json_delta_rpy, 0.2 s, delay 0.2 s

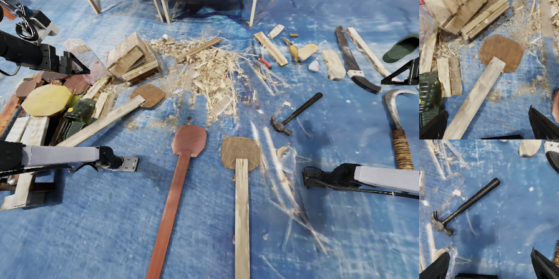R 279 -530 307, 44 2 -90, 7 -100 1, 92. L 277 514 315, 47 -4 -88, -10 -99 -1, 92. Camera -48 6 611, 32 6 -94, 8 -100 -4

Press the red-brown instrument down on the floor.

{"right": {"position": {"x": 4.4, "y": 16.2, "z": -24.5}, "rotation": {"roll": -3.6, "pitch": 3.0, "yaw": 12.1}, "grip": 0.66}, "left": {"position": {"x": -3.5, "y": -42.5, "z": -17.1}, "rotation": {"roll": 2.3, "pitch": 1.4, "yaw": -12.8}, "grip": 0.93}}
